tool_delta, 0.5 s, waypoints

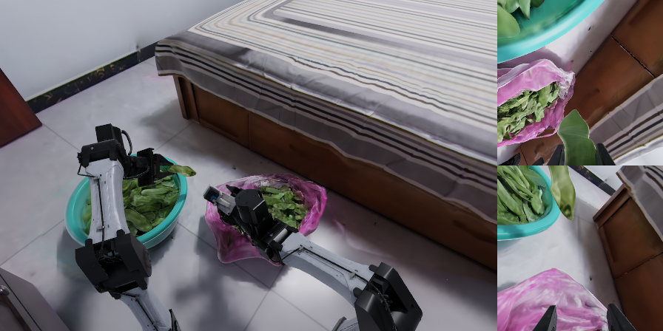R -73 629 447, -52 31 80, 57 -57 59, 41. L -245 591 513, 55 67 50, -9 -55 83, 26. Camera 890, 0 75 67, 100 0 0

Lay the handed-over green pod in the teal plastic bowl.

R472519472504484513501 L579519464491524454497
